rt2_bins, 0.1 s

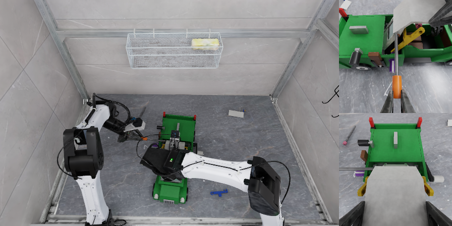R 278 49 156, 72 -10 -68, -14 -99 0, 84. L 367 199 134, -9 -77 -63, -99 13 -2, 12. Camera -111 65 899, 63 0 -78, 0 -100 0

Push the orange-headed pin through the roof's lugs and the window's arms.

0 128 128 128 128 128 128 139 128 128 128 128 128 128 255
